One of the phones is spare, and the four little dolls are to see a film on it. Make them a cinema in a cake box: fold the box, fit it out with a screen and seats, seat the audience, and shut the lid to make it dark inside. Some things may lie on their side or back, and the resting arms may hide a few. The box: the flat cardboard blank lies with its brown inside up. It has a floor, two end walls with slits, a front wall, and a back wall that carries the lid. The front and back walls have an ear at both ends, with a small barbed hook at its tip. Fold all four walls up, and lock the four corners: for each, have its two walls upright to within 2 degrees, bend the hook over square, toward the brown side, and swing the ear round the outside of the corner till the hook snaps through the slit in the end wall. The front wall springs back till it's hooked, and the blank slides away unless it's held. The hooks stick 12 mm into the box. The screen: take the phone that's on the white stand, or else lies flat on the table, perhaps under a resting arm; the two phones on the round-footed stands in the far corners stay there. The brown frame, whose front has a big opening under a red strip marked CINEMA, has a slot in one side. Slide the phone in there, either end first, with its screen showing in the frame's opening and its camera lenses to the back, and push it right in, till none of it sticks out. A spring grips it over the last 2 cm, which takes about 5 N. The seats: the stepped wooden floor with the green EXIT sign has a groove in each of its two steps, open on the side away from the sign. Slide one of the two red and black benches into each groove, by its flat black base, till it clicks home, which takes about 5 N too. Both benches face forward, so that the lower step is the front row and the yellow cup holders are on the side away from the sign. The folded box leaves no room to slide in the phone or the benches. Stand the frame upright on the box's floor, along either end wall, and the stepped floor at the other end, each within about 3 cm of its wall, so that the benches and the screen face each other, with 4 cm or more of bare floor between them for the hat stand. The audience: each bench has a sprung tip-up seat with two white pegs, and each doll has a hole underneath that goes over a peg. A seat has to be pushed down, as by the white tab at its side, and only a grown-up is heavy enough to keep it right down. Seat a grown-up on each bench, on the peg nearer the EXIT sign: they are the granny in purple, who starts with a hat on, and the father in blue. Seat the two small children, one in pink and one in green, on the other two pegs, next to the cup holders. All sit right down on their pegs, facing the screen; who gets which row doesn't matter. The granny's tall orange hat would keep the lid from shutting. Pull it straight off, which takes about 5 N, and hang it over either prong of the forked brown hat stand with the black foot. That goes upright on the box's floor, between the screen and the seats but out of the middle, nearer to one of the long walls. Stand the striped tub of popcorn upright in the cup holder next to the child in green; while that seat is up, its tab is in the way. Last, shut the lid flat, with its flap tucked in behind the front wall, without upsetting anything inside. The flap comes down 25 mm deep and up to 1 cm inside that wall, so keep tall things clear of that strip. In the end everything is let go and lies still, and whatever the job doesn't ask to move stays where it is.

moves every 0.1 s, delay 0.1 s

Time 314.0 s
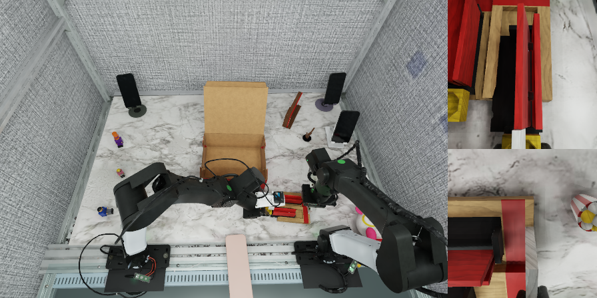C556 R572702329500600500600500490006 L535705324567574494491500400022

L503499499
L506499499
L508499499
L511499499
L514498499
L517498499
R499500500500499500495 L519499498
R497500500 L519499498
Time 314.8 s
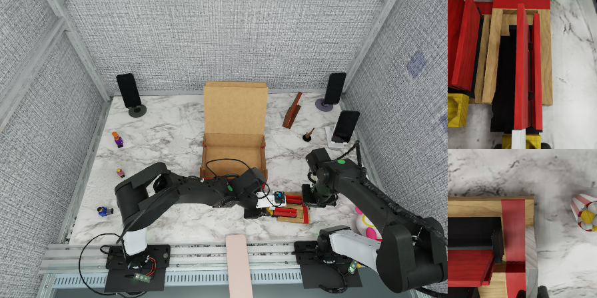C556 R572702329500600500599500490006 L536706324568574495491501400022

R496500500 L518500498
R496500500 L518500498
R496500501 L518501499
R496500501 L518501499
R496500501 L515501499
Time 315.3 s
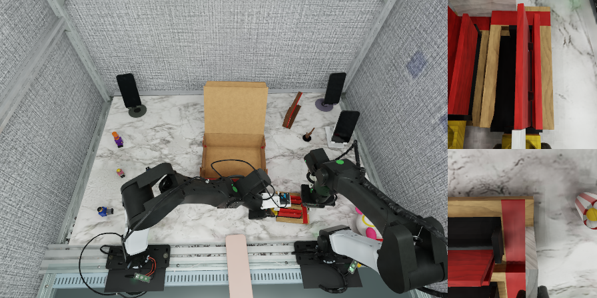C556 R571702328501600500600500490006 L540706323568573495491501400022

R498500501 L511501500
R498500501 L509501500
R498500502 L509501500
R501500501 L506501501
R503500501 L503500502
